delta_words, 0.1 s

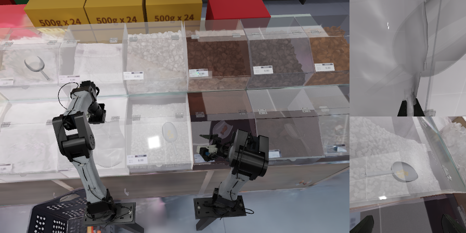R 121 902 434, -78 37 50, 15 -67 73, 80. L -374 878 550, 0 100 9, -5 -9 99, 8. Camera 1064, 0 84 55, 100 1 0

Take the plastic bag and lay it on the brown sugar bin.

R right 6 up 23 near 4 tipnear 3 cw 2 tipleft 3 open 1 L right 1 up 26 near 1 close 8
